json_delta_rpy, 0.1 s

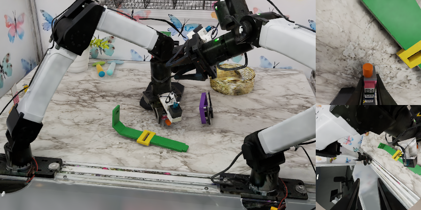R 121 -78 253, 7 87 -49, 29 -49 -82, 38. L 259 -34 28, 1 -6 -100, -50 87 -5, 22. Camera -722 -154 617, 87 12 -48, 14 -99 0

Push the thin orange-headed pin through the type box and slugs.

{"left": {"position": {"x": 0.2, "y": -0.3, "z": -0.5}, "rotation": {"roll": 0.2, "pitch": 0.0, "yaw": -0.1}, "grip": 0.12}}
